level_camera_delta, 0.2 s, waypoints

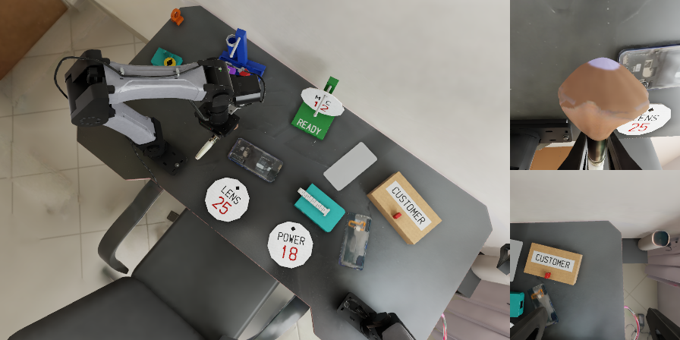R 530 638 -62, 29 88 37, 78 0 -62, 92. L -104 853 271, -9 97 -22, 81 -5 -58, 19. Camera 952, 0 98 19, 100 0 0

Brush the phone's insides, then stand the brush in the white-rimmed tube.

L531497436474458508482
